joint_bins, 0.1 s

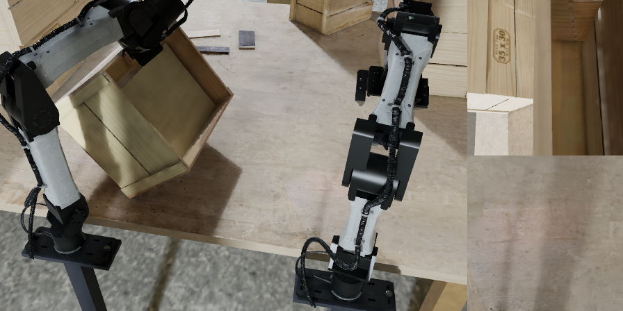R joints -12 77 97 -83 -6 -10, 276 -348 316, 47 1 -88, 0 -100 -1, 94. L joints -34 89 102 -71 -55 11, 350 243 365, 71 51 -48, -8 -62 -78, 8. Camera -586 -181 855, 75 14 -64, 19 -98 0

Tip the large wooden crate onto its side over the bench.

128 128 128 128 128 128 255 126 130 130 126 126 126 0
